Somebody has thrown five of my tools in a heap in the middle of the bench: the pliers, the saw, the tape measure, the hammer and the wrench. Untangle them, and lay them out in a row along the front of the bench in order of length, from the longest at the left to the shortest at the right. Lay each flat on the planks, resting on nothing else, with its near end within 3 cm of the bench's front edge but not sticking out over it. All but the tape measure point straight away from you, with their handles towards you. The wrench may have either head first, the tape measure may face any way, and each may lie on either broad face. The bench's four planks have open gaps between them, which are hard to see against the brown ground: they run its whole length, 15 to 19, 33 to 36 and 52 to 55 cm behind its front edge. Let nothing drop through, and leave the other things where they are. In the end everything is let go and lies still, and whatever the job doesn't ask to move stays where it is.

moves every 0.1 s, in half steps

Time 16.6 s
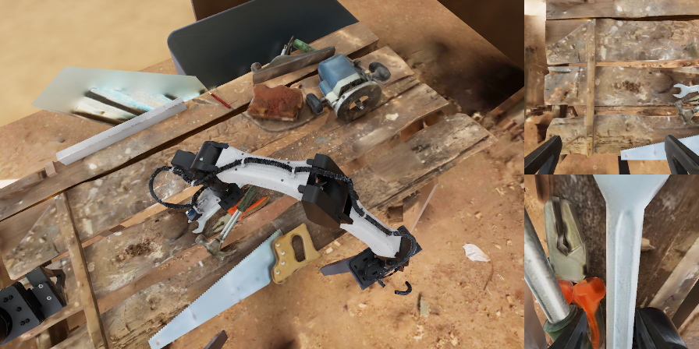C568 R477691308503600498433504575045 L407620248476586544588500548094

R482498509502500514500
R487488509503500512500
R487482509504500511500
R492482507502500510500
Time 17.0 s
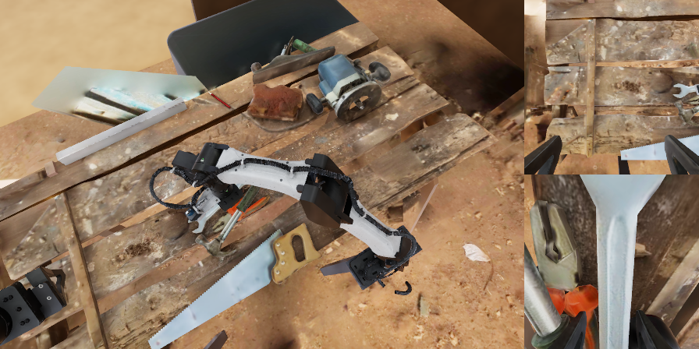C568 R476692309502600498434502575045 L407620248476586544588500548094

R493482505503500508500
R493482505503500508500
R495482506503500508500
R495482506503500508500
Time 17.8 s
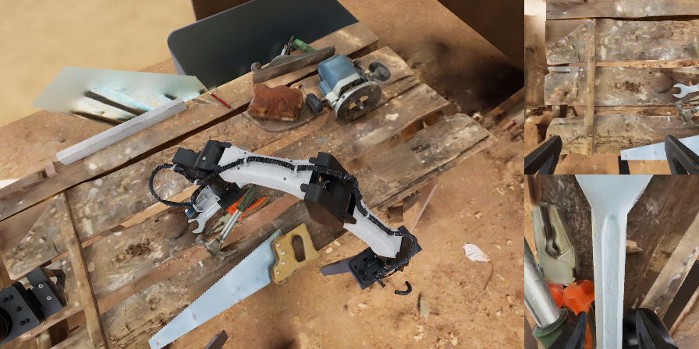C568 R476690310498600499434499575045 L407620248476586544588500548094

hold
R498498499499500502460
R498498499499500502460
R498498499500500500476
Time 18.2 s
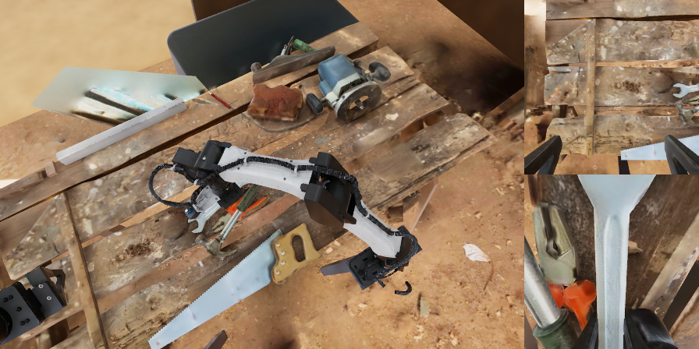C568 R475690309498600499433499575020 L407620248476586544588500548094

R500498500502500501480
R499498502502500501480
R499498502500500500480
R500498500
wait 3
R500488500
R500476500501500503490
R498442499
R500406500502502505490
R500400500500514504490
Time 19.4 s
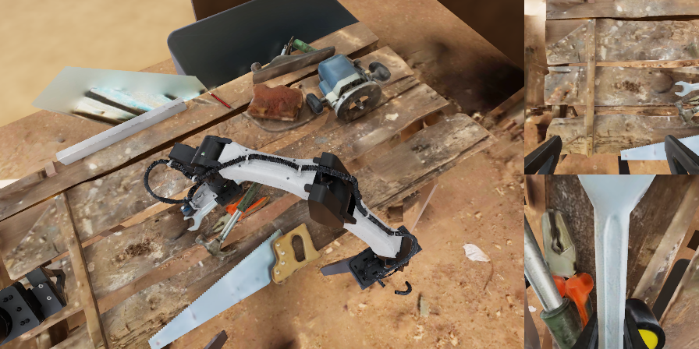C568 R474685310496600500433497575020 L407620248476586544588500548094

R509420495496526503490
R534454494491552500490
R550478497487576500490
R585486507486600507490
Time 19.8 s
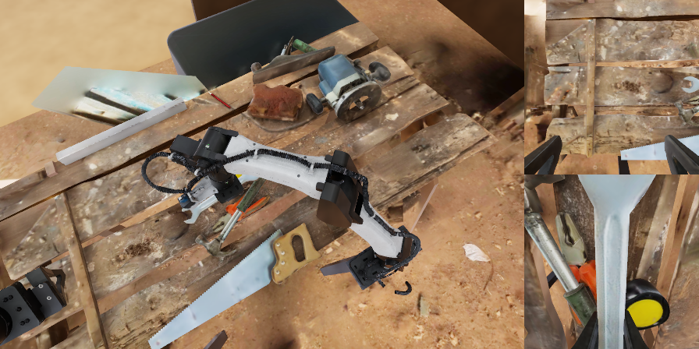C568 R479678309496600498451499587020 L407620248476586544588500548094

R598486522490616517490
R618486536495626524490
R624484546501630529490
R624490550505630531490
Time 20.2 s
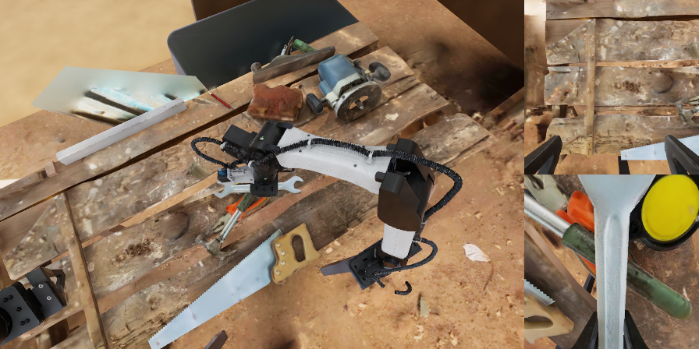C568 R505677312492600499509502600020 L407620248476586544588500548094

R625496553507628532490
R629500555510624529490
R634502557512622526490
R641504556513604519490
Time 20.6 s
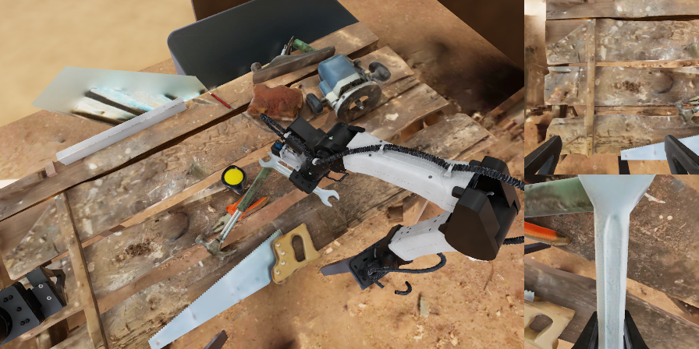C568 R530677316484598509565504576020 L407620248476586544588500548094

R648504557513588515490
R640508556513560511490
R629512550511536505490
R589524540512514503490
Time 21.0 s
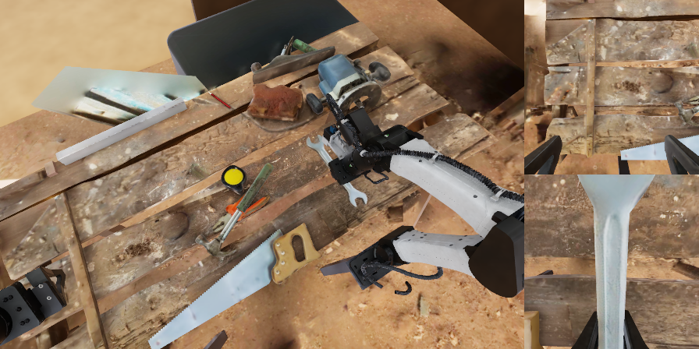C568 R555678323486597518588504547020 L407620248476586544588500548094

R555534533512498503490
R518548522511490505490
R497556521511488505490
R491564520511492505490
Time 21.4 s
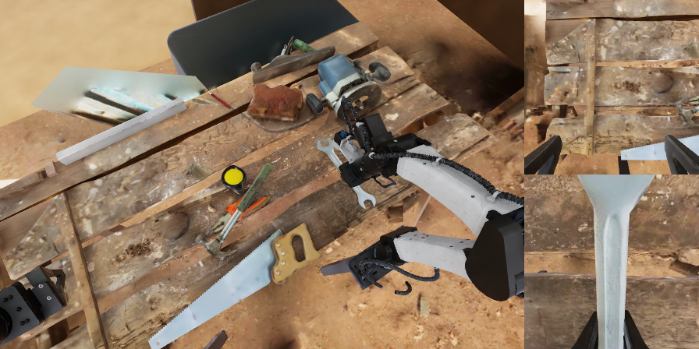C568 R561684323486597518588504548020 L407620248476586544588500548094

R491568518511494505490
R493566514507496503490
R494558513505498503490
R493540514505500503490
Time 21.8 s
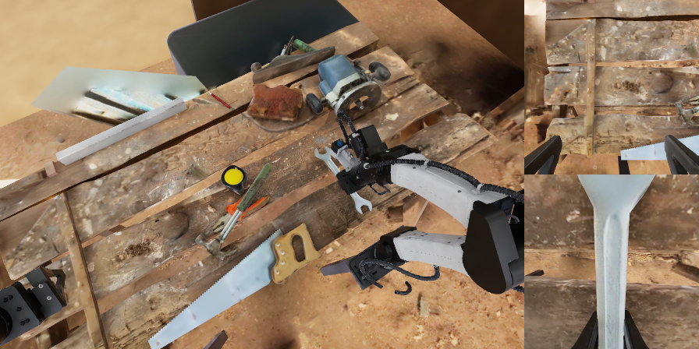C568 R562693321486597518587504550020 L407620248476586544588500548094

R494528513504500502490
R495518511
R496514509
R497514507
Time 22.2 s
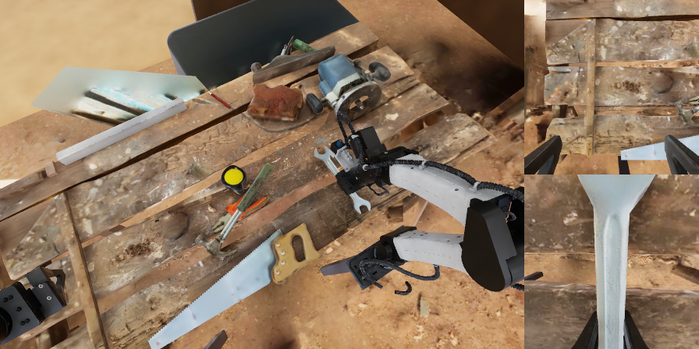C568 R562695322485597519587503550020 L407620248476586544588500548094

R497514507
R497514507
R497514507
R497514505
R496508503
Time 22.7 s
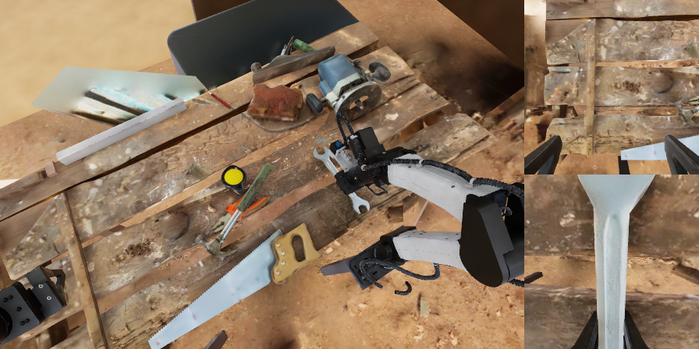C568 R561696322485597519587503550020 L407620248476586544588500548094

R496504503
hold
hold
hold
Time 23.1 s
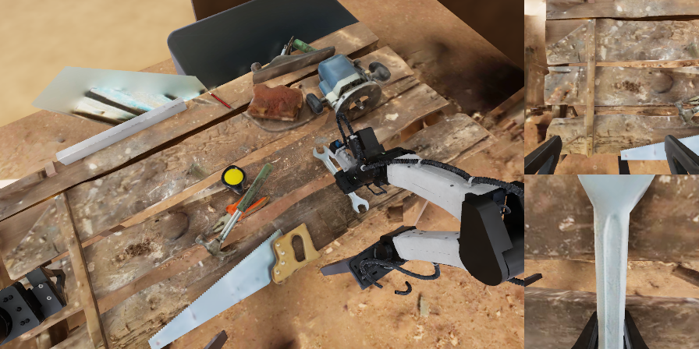C568 R561696323485597520587503550020 L407620248476586544588500548094

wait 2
R501498498500500500522
R500496500500502500522
R500494500500502500519
R502494496
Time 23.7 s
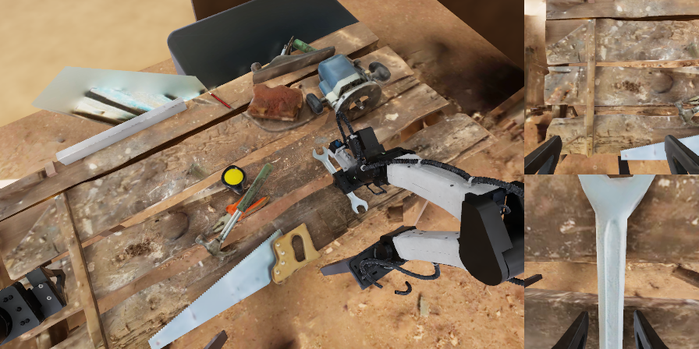C568 R561696323484597521587503550041 L407620248476586544588500548094

R504488491
R508484484495502497500
R510462478
R515444474493500497500
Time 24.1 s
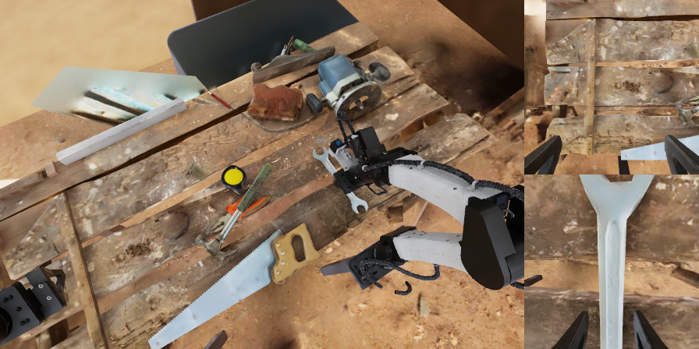C568 R561694323484596522587503550041 L407620248476586544588500548094

R498438472497490496500
R482446469501478494500
R444466449504454487500
R413476436509432480500
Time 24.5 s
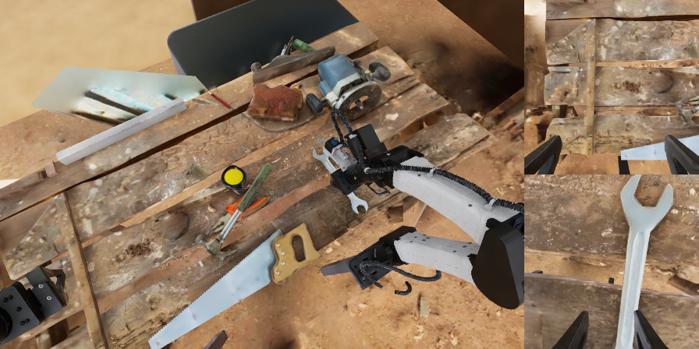C568 R553687319480595522578502563041 L407620248476586544588500548094

R386478428517414475500
R378476431525408470500
R374480433530406465500
R375486438532404462500
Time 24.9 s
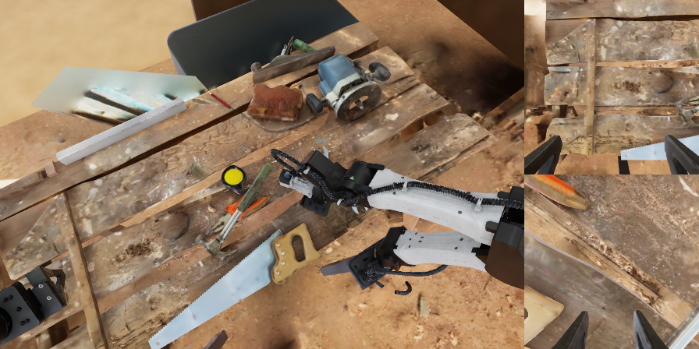C568 R530684305477595519533489594041 L407620248476586544588500548094

R374488444535404464500
R371486450537402464500
R369490449539400465500
R370492447540396463500
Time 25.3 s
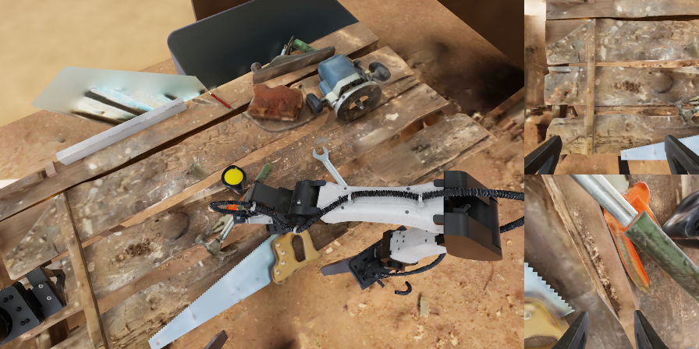C568 R503683294476595520479474594041 L407620248476586544588500548094

R375496447542396463500
R381498448541396460500
R407500458538410463500
R432502470535422464500
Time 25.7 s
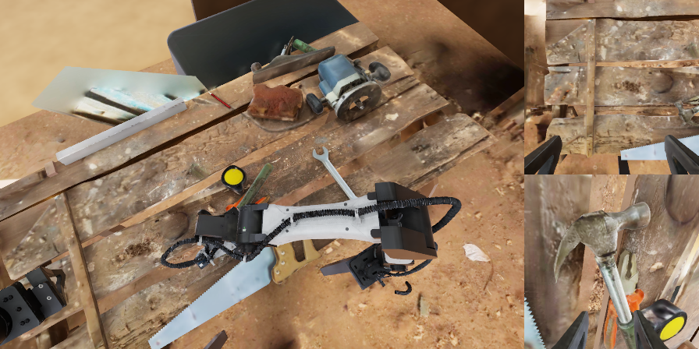C568 R479682284473594522434465567041 L407620248476586544588500548094

R475504488529446467500
R500506500524466474500
R521506508517482477500
R524506509514490480500
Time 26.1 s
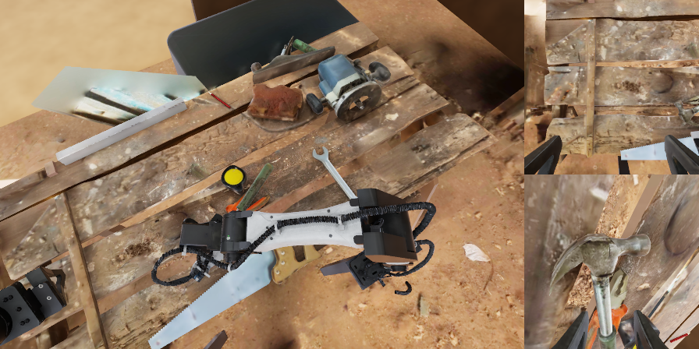C568 R474682283474594524422466552041 L407620248476586544588500548094

R523506509513494482500
R521506508512496484500
R521508508511498485500
R521506508511498485500
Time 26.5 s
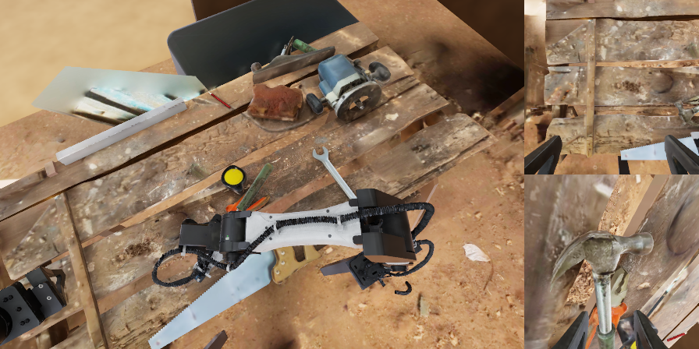C568 R475682283476594525420467550041 L407620248476586544588500548094

R517506506510500489500
R513504504506500492500
R509500504504500495500
R505500503
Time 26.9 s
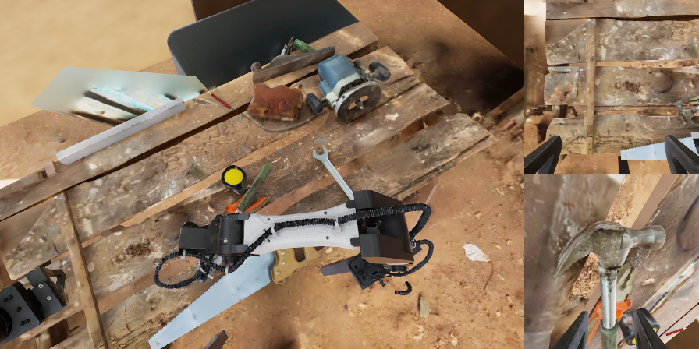C568 R477683284480594528418468548041 L407620248476586544588500548094

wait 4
R498502499
R497504501
R496516503
R493526505
R492542512
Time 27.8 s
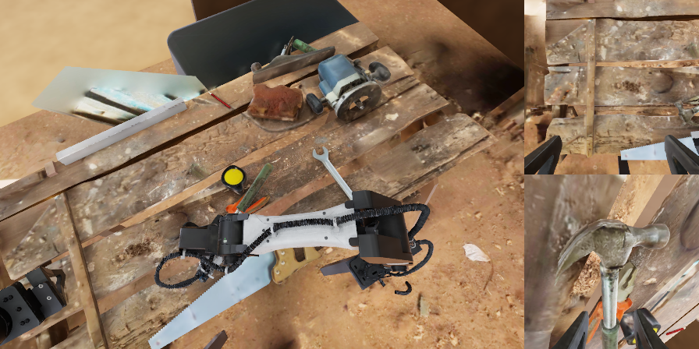C568 R477684284481594529418469548041 L407620248476586544588500548094

R490554515
R491556518496502503500
R490554517
R491540518
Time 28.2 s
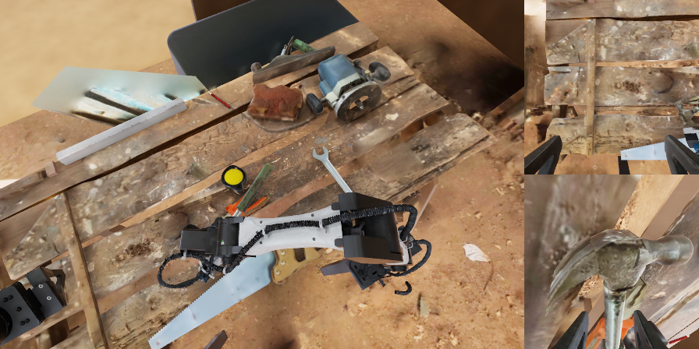C568 R476691284482594529417470547041 L407620248476586544588500548094

R492528516496502505500
R496518513
R497516510
R500516509
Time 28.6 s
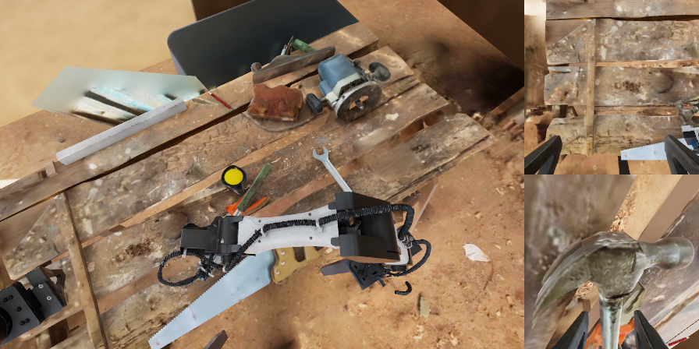C568 R475692285481594529417469547041 L407620248476586544588500548094

R500516509
R501514507
R499510502
R499506497
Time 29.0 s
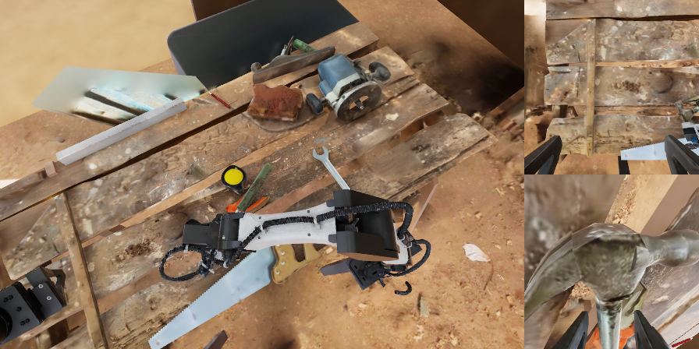C568 R476693287481594529418469548041 L407620248476586544588500548094

R500502496
hold
hold
hold
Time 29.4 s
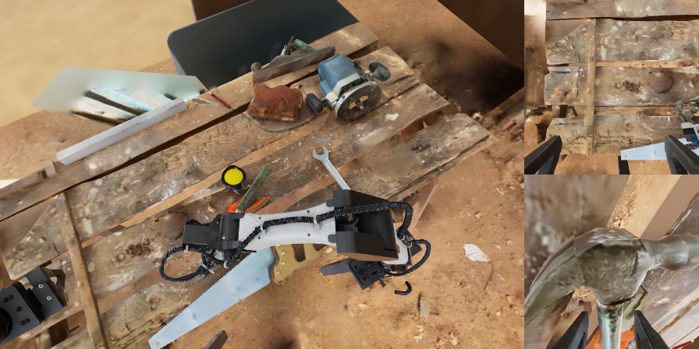C568 R475694287481594528418469548041 L407620248476586544588500548094

hold
R500500500501500498460
R500500500500500500460
R502500501501500498480
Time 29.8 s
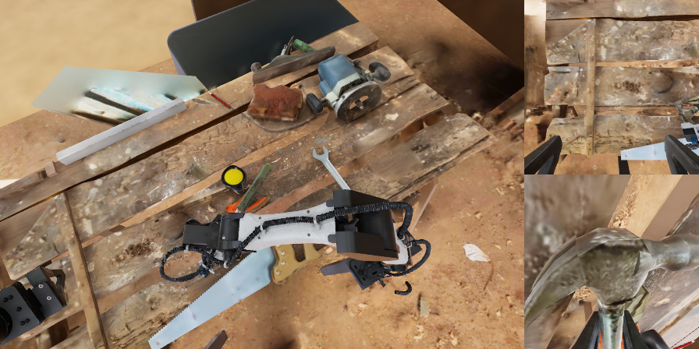C568 R476694286481594527418469548020 L407620248476586544588500548094

R500498500502500501480
R500498500502500501480
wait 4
R488470501501500507490
R476442504503502512490
R470386508504502520490
R463328509505504527490
R464310510505516527490
R467306509504528529490
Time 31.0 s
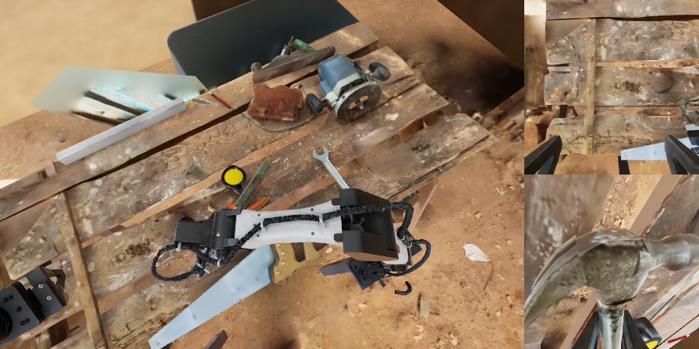C568 R475687286483595527418471549021 L407620248476586544588500548094

R489342515499558526490
R512384521495582520490
R545424546493606514490
R566450571493620510490
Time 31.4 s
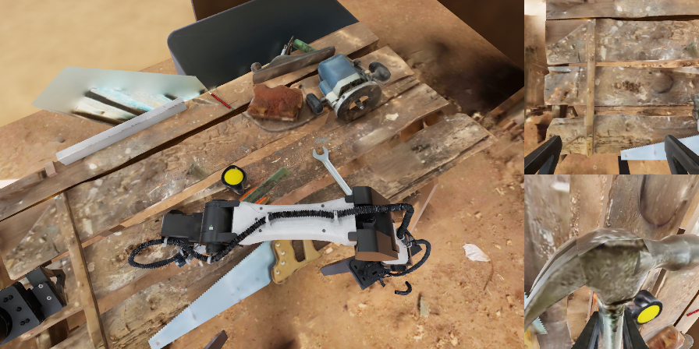C568 R475674287486595527442470576021 L407620248476586544588500548094

R594470609496630509490
R613472640497634512490
R628472654499636515490
R637460650501634516490
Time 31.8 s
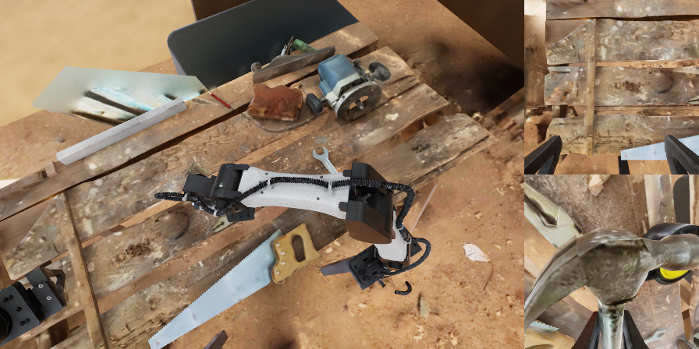C568 R490680304506596526491475596021 L407620248476586544588500548094

R629436639507630523490
R621424633511626528490
R612428618512616526490
R607438606512608521490
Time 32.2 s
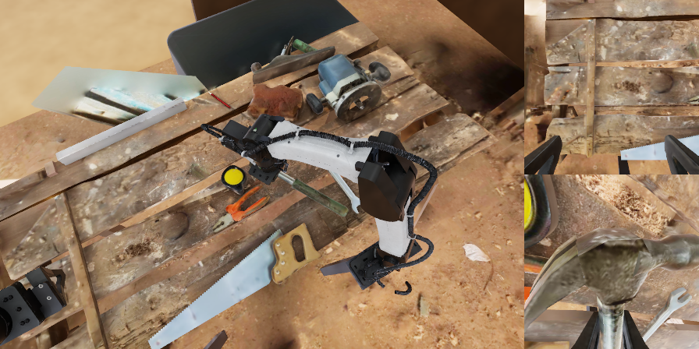C568 R509681326516597518552476582021 L407620248476586544588500548094

R580454574512584517490
R555464546512564512490
R528484520511538510490
R505498509511520510490
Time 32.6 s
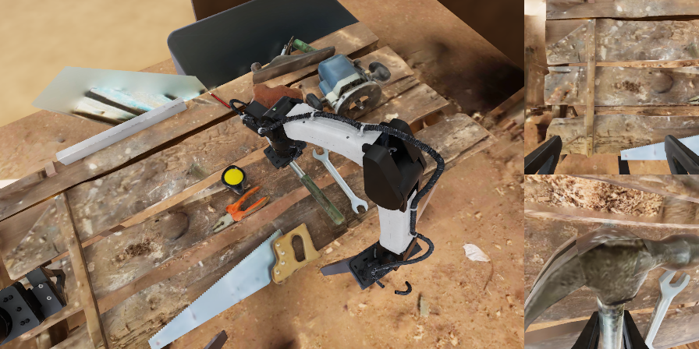C568 R521684336520597513579477557021 L407620248476586544588500548094

R496514509511512510490
R494522513512508508490
R490524515512506508490
R491526514511506505490
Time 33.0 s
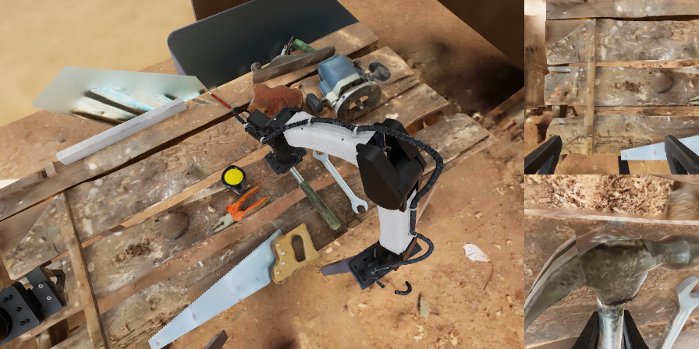C568 R521691335518598512581478555021 L407620248476586544588500548094

R494518513507506503490
R497508510506506501490
R500498509504504500490
R501502503
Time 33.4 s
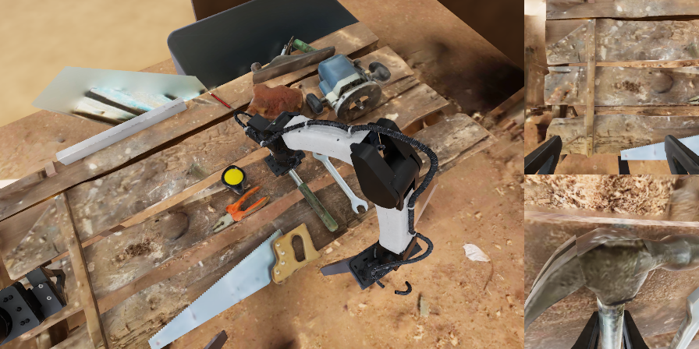C568 R521694335518598512581478554021 L407620248476586544588500548094

hold
hold
R503500504
hold
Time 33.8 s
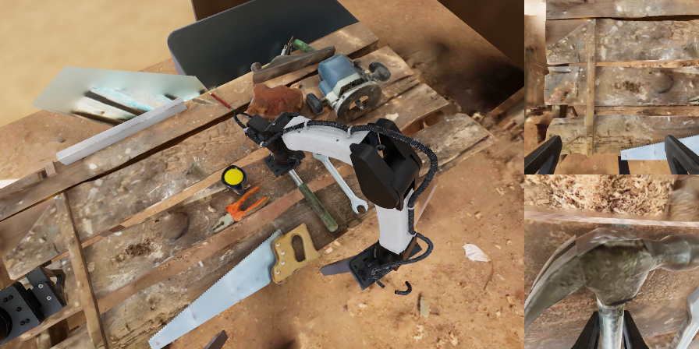C568 R521695335518597513581478554021 L407620248476586544588500548094

hold
R499490502503502499514
R496482503504500500506
R496480503504500500521
R498480504504502500512
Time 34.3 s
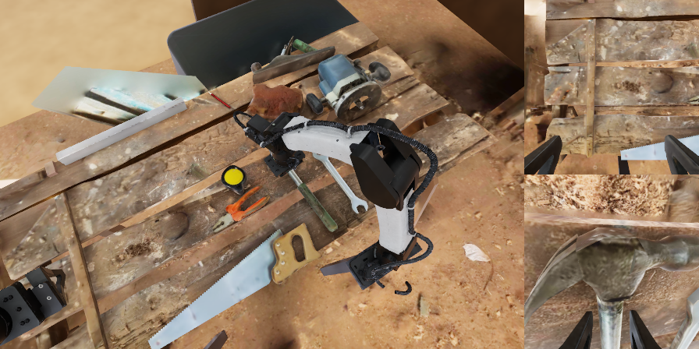C568 R521695335518597513581478554037 L407620248476586544588500548094

R496472503504502500508
R496464503
R488440501
R483414499504500502500
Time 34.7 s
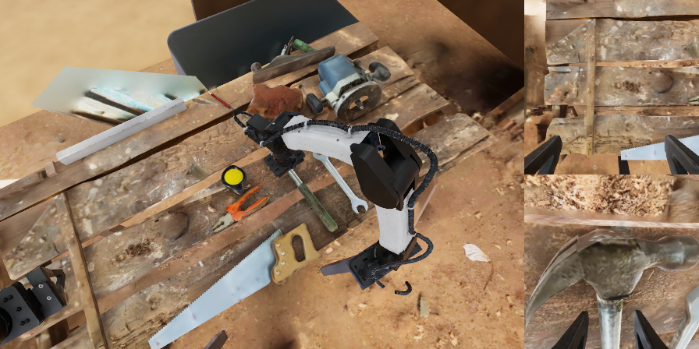C568 R521694335518597513581478554041 L407620248476586544588500548094

R464406492501492507500
R456412477496484509500
R424428459490466517521
R394438449485452526521
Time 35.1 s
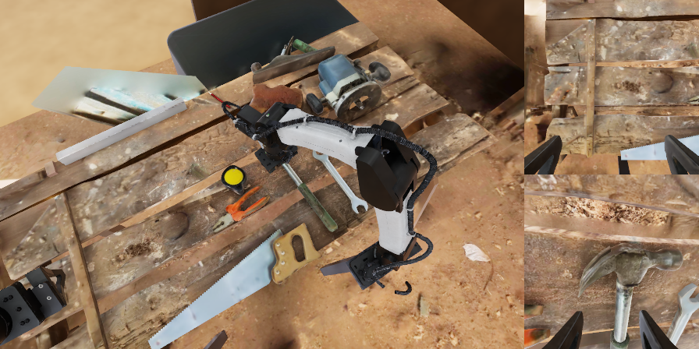C568 R511684335510598515579483559056 L407620248476586544588500548094

R362452441485446531530
R347466436486444529519
R360492440487458518523
R382508446489470510514
